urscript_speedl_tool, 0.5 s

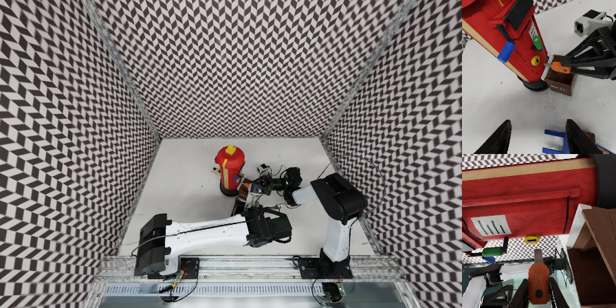R 90 669 351, -100 0 -4, 0 100 -4, 21. L 45 602 244, -12 59 79, 95 29 -7, 57. Camera 797, -1 78 63, 100 1 0

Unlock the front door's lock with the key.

speedl(in_tool([0.006, -0.001, 0.008, 0.01, -0.01, -0.01]), a=5) # right
rq_move(255) # right
speedl(in_tool([0.000, 0.000, 0.000, 0.00, 0.00, 0.00]), a=5) # left
rq_move(95) # left
